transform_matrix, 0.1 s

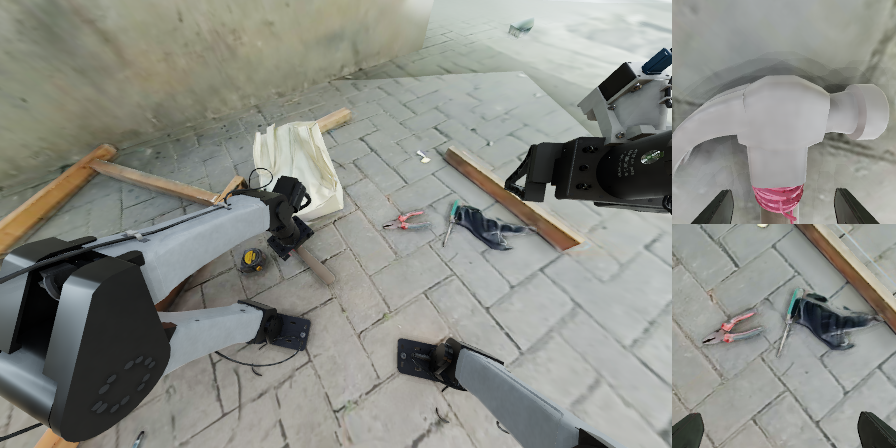R 277 -255 305, 48 -1 -88, -1 -100 1, 92. L 225 199 28, 6 7 -100, 83 -55 2, 62. Camera 53 1 551, 44 16 -89, 17 -98 -9
right matrix: 0.877 -0.011 0.480 0.277 -0.006 -1.000 -0.010 -0.255 0.480 0.006 -0.877 0.305; gripper: 0.092
left matrix: 0.550 0.833 0.065 0.225 0.830 -0.553 0.066 0.199 0.091 0.017 -0.996 0.028; gripper: 0.062

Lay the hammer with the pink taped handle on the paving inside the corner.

right matrix: 0.877 -0.011 0.480 0.277 -0.007 -1.000 -0.010 -0.255 0.480 0.006 -0.877 0.305
left matrix: 0.545 0.838 0.034 0.222 0.834 -0.546 0.081 0.202 0.087 -0.016 -0.996 0.014; gripper: 0.063
